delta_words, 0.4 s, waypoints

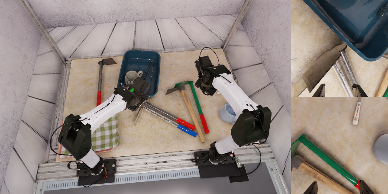R 310 795 481, 27 91 30, 76 -1 -65, 55. L -48 832 426, 15 91 39, 75 -37 55, 43. Camera 960, -2 88 48, 100 2 0

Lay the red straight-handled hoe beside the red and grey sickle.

R right 0 tipaway 0 open 1 L right 154 up 23 near 39 tipnear 11 ccw 21 tipright 1 open 1
